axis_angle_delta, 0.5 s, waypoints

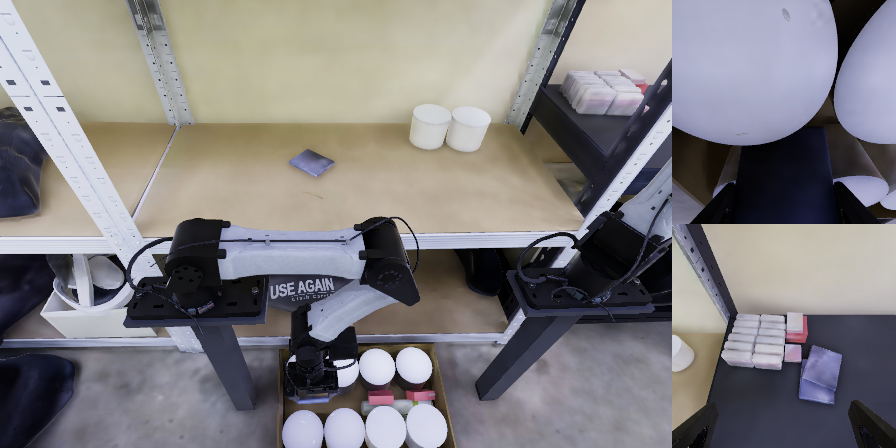R 274 -580 792, 84 0 -55, 1 -100 1, 95. L -29 140 111, -22 -4 -97, 4 -100 3, 70. Camera -316 121 974, 70 -5 -72, -4 -100 2

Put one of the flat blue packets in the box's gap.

right position: 0.0 0.0 0.0
left position: 0.7 2.1 -3.3; rotation: 0.95 -0.17 -0.27 2.3; gripper: 6.4
